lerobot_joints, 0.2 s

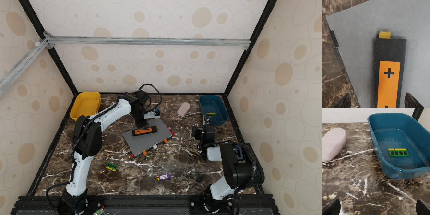R joints 3 90 23 40 14 1, 385 -328 83, 88 -20 -44, -18 -98 9, 93. L joints -32 127 110 -59 9 43, 401 22 95, 12 -26 -96, -97 -24 -6, 63. Camera -129 -50 875, 65 -2 -76, -1 -100 2
{"right_j1.pos": 3.0, "right_j2.pos": 89.9, "right_j3.pos": 23.1, "right_j4.pos": 40.4, "right_j5.pos": 14.5, "right_j6.pos": 0.8, "right_grip.pos": 100, "left_j1.pos": -32.3, "left_j2.pos": 126.9, "left_j3.pos": 110.4, "left_j4.pos": -59.5, "left_j5.pos": 8.9, "left_j6.pos": 43.3, "left_grip.pos": 68}

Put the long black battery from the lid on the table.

{"right_j1.pos": 3.0, "right_j2.pos": 89.9, "right_j3.pos": 23.1, "right_j4.pos": 40.4, "right_j5.pos": 14.5, "right_j6.pos": 0.8, "right_grip.pos": 100, "left_j1.pos": -32.6, "left_j2.pos": 127.6, "left_j3.pos": 112.1, "left_j4.pos": -64.7, "left_j5.pos": 10.1, "left_j6.pos": 44.1, "left_grip.pos": 67}
